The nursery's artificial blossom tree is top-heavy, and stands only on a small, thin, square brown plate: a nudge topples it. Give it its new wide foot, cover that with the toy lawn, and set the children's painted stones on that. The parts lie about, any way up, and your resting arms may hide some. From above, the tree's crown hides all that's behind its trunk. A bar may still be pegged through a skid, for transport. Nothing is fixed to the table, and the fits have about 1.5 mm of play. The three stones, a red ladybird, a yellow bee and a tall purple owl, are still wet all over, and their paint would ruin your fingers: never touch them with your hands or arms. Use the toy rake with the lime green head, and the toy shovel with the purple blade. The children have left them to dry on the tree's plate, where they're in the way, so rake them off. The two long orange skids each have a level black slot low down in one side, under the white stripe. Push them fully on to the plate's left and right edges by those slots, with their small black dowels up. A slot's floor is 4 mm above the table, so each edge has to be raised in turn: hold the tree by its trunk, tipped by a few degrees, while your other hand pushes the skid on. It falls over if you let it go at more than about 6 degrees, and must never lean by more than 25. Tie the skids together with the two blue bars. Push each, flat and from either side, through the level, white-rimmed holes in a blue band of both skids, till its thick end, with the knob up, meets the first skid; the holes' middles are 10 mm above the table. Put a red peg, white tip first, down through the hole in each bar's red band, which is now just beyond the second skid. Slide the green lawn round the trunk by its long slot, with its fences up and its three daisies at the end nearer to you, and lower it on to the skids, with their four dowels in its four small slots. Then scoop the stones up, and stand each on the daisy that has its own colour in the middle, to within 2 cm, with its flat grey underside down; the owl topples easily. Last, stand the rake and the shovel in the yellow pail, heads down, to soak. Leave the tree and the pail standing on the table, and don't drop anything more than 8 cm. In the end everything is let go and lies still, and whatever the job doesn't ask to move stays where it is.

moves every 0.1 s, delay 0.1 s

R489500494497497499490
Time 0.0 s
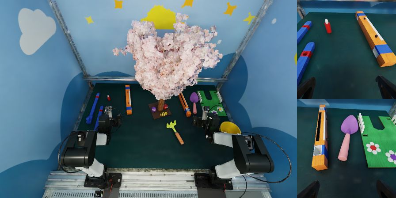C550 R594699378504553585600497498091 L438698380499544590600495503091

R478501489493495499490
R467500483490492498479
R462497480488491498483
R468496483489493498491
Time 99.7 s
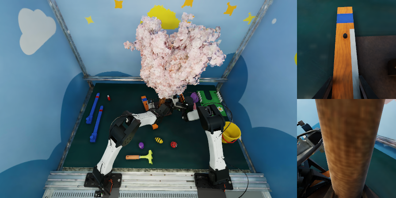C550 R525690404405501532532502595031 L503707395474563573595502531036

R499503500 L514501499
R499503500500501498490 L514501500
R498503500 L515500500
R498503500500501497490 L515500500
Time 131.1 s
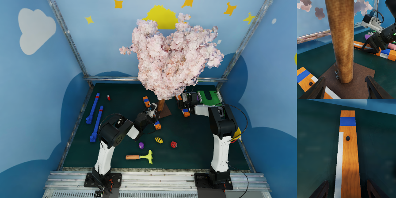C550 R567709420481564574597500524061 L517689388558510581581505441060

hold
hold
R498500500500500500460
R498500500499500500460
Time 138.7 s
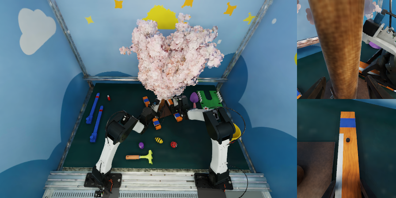C550 R548708409474565572594500534036 L525688400558507581581505442060

R501501498 L504507508
R502501497 L504507507
R502501497 L504506507
R503502497 L502506505
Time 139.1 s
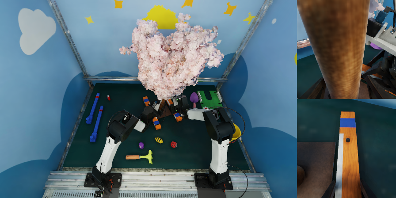C550 R548708409474565572594500534036 L527689402558507581581505442060

R502502497 L501505503
R502502497 L499506501
R502502497 L499505501
R502501497 L499505501499499501460
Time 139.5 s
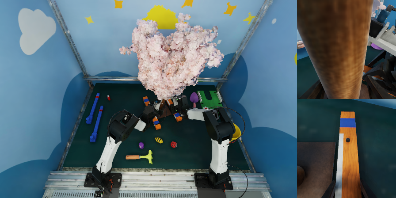C550 R548708409474565571594500534036 L527689403558507581581505442060

R502502497 L499505501499499501460
R502502497 L500504500499500501460
R501502497 L501504499499501501468
R501502497 L501504499499500501469
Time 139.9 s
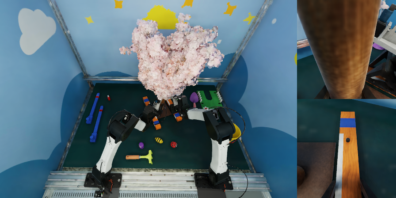C550 R548708409474565571594500534036 L527689404557507582582504443032

R502501497 L501504499499500501469
R501501498 L500504500
R501501498 L499504500
L500504500
R501501499 L500504500
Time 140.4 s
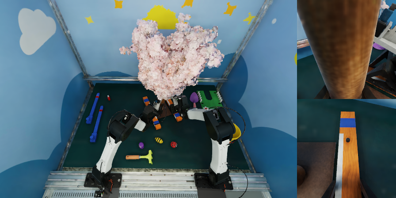C550 R548708409474565571594500534036 L527689404557508582582504443032

L499504500
L499504500
L500504500
L500504500
L500503500
L500503500
L500503500
L500503500
L500503500
L500503500
L500503500
L500503500
L500503500
L500499500
L500495500500500500490
L500494500
L499493500
L500493500
L500493499
L500493499
L500493499
L499493499
L499492499501500499490
L498492499501500498490
L498492499501500497490
L497492498502500497490
L497491498502500496490
L497491497502500495490
L497490497503500495490
L496490497503500494490
L496489496503500493490
L495489496504500493490
L495489496504500492490
L495489496504500492490
L495489496504500492490
L495489496504500492490
L495489496504500492490
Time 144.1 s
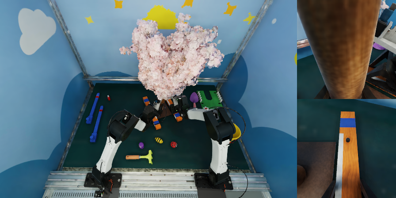C550 R548708409474566571594500534036 L527689404557507582582504443032

L495489497504500492490
L495489497504500492490
L495489497504500492490
L495489497504500492490
L495489497504500492490
L496489497503500493490
L497489498503500494490
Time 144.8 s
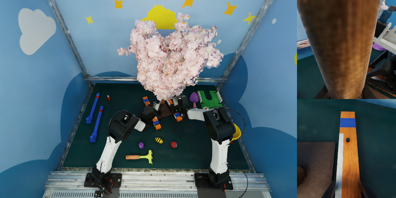C550 R548708409474566571594500534036 L526689403557505582582503443033

L498490499503500495490
L498490499502500495490
L498490499502500495490
L497491499502500495490
L495492498503500495490
L495492498503500495490
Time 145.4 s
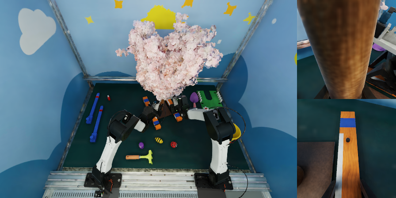C550 R548708409474566571594500534036 L526689403557505582582503443033

L496492498502500495490
L497492499502500495490
L497493500502500496490
L497493499502500496490
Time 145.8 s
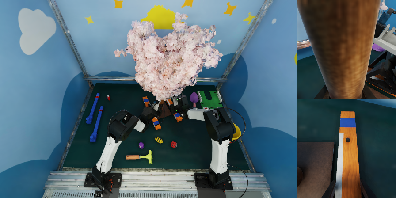C550 R548708409474566571594500534036 L525689403558504582582503442032

L497493499502500496490
L497493500502500496490
L497493500502500496490
L496493499502500496490
L496493498503500495490
L496493498503500495490
L496493498502500495490
L497493499502500496490
L497494499502500496490
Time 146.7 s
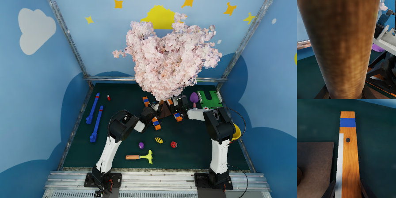C550 R548708409474566571594500534036 L525688402558503582582502442032

L497493499502500496490
L497493499502500496490
L497493499502500496490
L497493499502500496490
L497493499502500496490
L496493498503500496490
L496493498502500496490
L496493498502500496490
L497494499502500496490
L497494499502500496490
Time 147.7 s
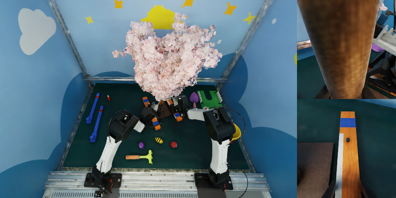C550 R548708409474566571594500534036 L525688402558503581581502442032

L497493499502500496490
L497493499502500496490
L497493499502500496490
L497493499502500496490
L496493499502500496490
L496493498502500496490
L496493498502500496490
L496493498502500496490
L496493499502500496490
L497493499502500496490
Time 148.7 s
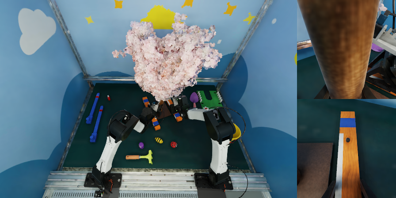C550 R548708409474566571594500534036 L525688402558502581581502441032

L497493499502500496490
L497493499502500496490
L497493499502500496490
L497493499502499496490
L496493499502500496490
L496493498503500495490
L496493498502500495490
L496493498502500495490
L497493499502500496490
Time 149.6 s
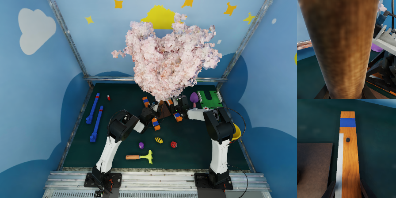C550 R548708409474566571594500534036 L525688401559502581581502441032

L497493499502500496490
L497493499502500496490
L497494499502500496490
L497493499502500496490
L497493499502500496490
L498494500502500497490
L498496500501500498490
L499497500
L500498500501500500490
L500499500
L501500501500500501490
L502501501500500502490
L502502501500500503490
L502502501
L502501501
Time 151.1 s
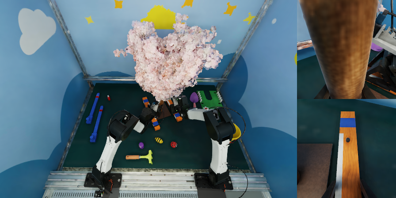C550 R548708409474566571594500534036 L525689401559502581581503441033

L501501500
hold
hold
hold
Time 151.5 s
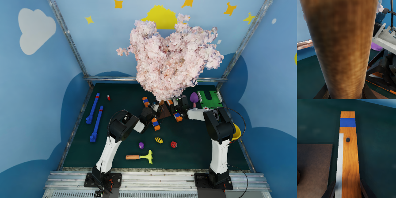C550 R548708409474566571594500534036 L525689401559503581580504441033

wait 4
L499500500500500500490
L500500500500500500528
L500500500500500500528
L500500500500500500524
L500495501
L500492501503500498500
